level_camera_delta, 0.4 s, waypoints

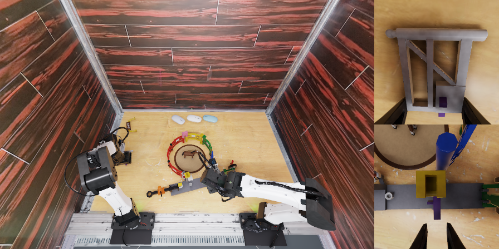R 134 810 274, -11 89 44, 97 -1 25, 27. L -379 895 416, -2 99 14, 99 0 15, 65. Camera 911, 0 78 62, 100 0 0

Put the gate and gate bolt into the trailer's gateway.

R495482499494500501496 L511482500501496495487
